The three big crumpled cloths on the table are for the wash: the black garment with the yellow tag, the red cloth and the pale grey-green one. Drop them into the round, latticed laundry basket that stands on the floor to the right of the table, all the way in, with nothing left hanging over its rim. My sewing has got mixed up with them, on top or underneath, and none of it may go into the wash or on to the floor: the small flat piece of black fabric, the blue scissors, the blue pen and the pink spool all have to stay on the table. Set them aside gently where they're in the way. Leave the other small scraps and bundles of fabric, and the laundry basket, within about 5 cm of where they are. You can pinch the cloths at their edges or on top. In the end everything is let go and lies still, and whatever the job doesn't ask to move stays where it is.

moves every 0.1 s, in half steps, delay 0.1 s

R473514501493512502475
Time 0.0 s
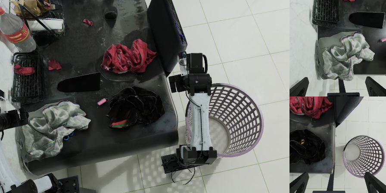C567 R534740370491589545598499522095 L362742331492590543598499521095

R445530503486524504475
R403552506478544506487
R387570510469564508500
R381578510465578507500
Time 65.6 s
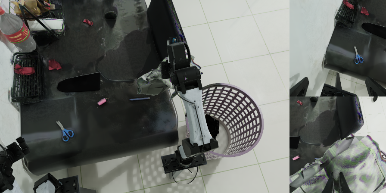C567 R523723380491579561600505508009 L366736301468577555587501549095

R664494471495538495491
R659498468497540497491
R656500469495540496491
R652510470495540496491
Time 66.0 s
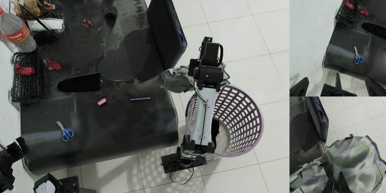C567 R553724379510581558598503479009 L366736301468577555587501549095

R653518474492542498491
R652536478490546499491
R650548484492548498491
R643568488493550496491
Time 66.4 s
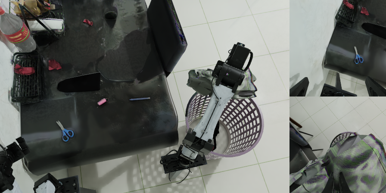C567 R580729374524584549588502453009 L366736301468577555587501549095

R640588489493554496491
R627614492493542496491
R618628496495528496491
R594640497497514497491
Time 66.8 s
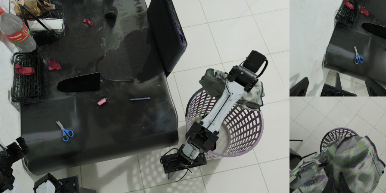C567 R597743372532587538576501435009 L366736301468577555587501549095

R577640505499506496491
R555646511502500494491
R541650516502498494491
R535652516502498494491
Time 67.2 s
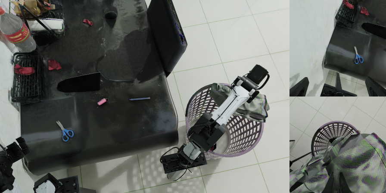C567 R608769370531590530570499428009 L366736301468577555587501549095

R535652516504498495491
R536652514504498495491
R534652514504498495491
R532636513504498495491
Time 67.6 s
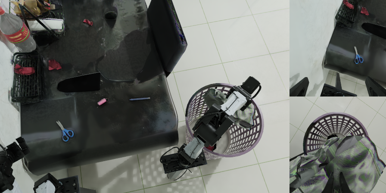C567 R610801369528592526569499428009 L366736301468577555587501549095

R530620512504498493491
R528590512504498493491
R524572509504498493491
R519548505504498495491
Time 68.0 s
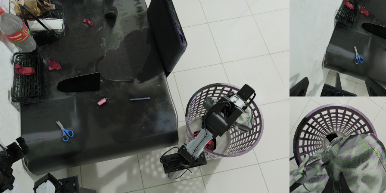C567 R612821371528593525569499427009 L366736301468577555587501549095

R513538499
R505522495
R500516492
R497512489
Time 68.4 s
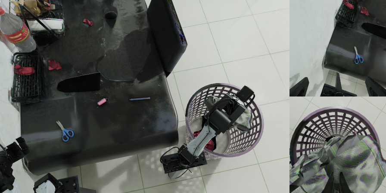C567 R615826372530591527568499427009 L366736301468577555587501549095

R496512486
R494514486495496503491
R494514486495496503491
R493512488495496503491
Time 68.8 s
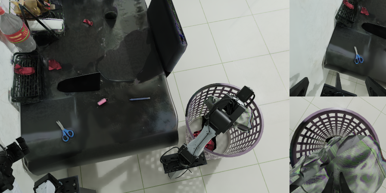C567 R615826372531591528569499427009 L366736301468577555587501549095

R494510490
R497506495
R497502497
hold
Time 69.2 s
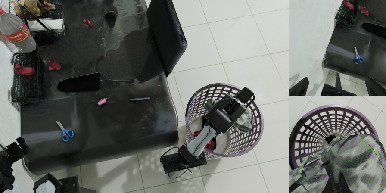C567 R614827371530592527570498428009 L366736301468577555587501549095

hold
hold
hold
hold
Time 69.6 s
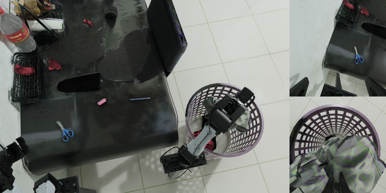C567 R614827371529592527570498429009 L366736301468577555587501549095

hold
hold
hold
hold
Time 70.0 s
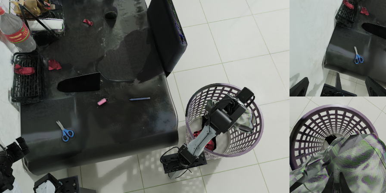C567 R614827371529592527570498429009 L366736301468577555587501549095

hold
hold
hold
hold
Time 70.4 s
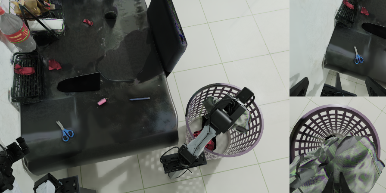C567 R614827371529592527570498429009 L366736301468577555587501549095

hold
hold
hold
hold
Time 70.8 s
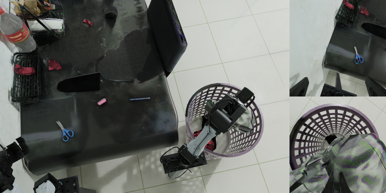C567 R614827371529592527570498429009 L366736301468577555587501549095

hold
hold
hold
hold
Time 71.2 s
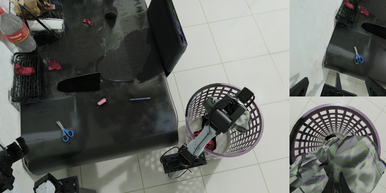C567 R614827371529592527570498429009 L366736301468577555587501549095

hold
hold
hold
hold
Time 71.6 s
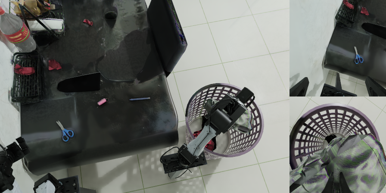C567 R614827371529592527570498429009 L366736301468577555587501549095

hold
hold
hold
hold
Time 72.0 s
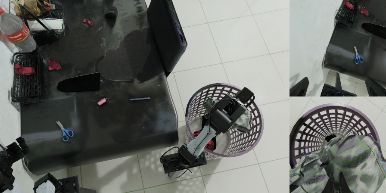C567 R614827371529592527570498429009 L366736301468577555587501549095

hold
hold
hold
hold
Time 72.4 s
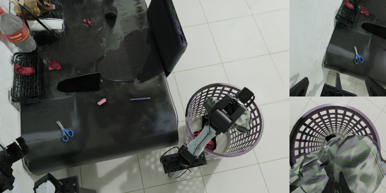C567 R614827371529592527570498429009 L366736301468577555587501549095

hold
hold
hold
hold
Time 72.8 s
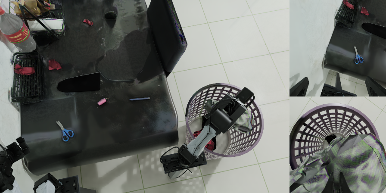C567 R614827371529592527570498429009 L366736301468577555587501549095

R498486499500500500540
R494474498500500500540
R489442495500500500540
R485412494502498499523
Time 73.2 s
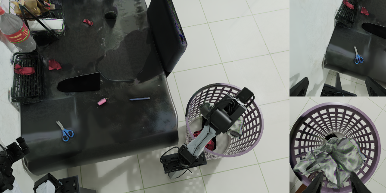C567 R613827370528592526570498429051 L366736301468577555587501549095

R477378494503498497516
R470362489501498498505
R468372487
R469382491497496503500
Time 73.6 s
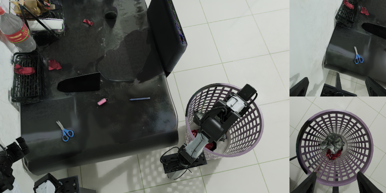C567 R611810368530591528570498429069 L366736301468577555587501549095

R473404492
R476422491
R479442494
R484452500
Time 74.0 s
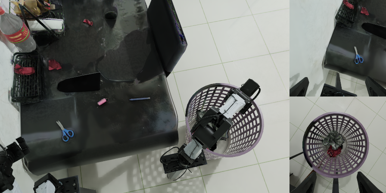C567 R608796367529592527571499430069 L366736301468577555587501549095

R491464504
R496468507
R499470510505500497500
R503468513505500495500
